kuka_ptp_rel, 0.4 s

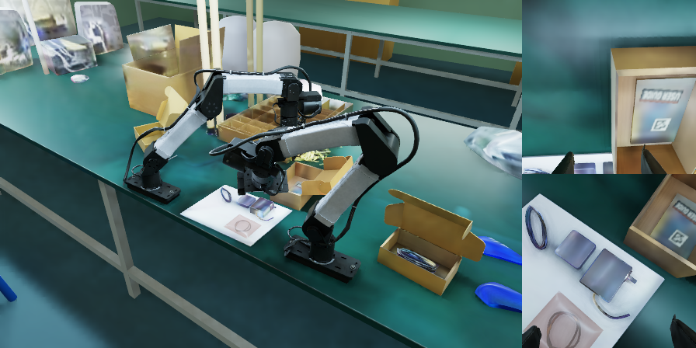R joints 102 62 40 -53 36 60, 55 -90 129, 53 34 -78, 58 -81 4, 91. L joints -48 138 132 -86 6 -47, 293 -42 105, -9 -5 -99, -1 -100 5, 46. Camera -732 -579 785, 71 44 -55, 53 -85 0

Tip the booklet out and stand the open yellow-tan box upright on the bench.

R: PTP_REL {A1 3.26, A2 -0.22, A3 -0.30, A4 -2.56, A5 3.02, A6 6.47}
R: GRIP(91.6)
L: PTP_REL {A1 -0.04, A2 0.08, A3 -0.05, A4 0.04, A5 0.02, A6 -0.03}
L: GRIP(45.8)
